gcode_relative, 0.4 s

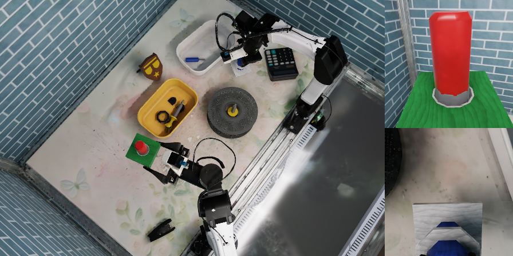R 312 -279 123, 12 19 -97, 85 -52 0, 31. L 276 254 436, 97 24 0, 24 -97 2, 72. Camera 72 344 1417, 17 -21 -96, -79 -62 0

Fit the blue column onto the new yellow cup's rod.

T1 G91 G1 X-18.6 Y57.1 Z61.7 A-0.5 B-1.6 C-0.5 S0.0
T2 G91 G1 X0.0 Y0.0 Z0.0 A0.0 B0.0 C0.0 S31.0
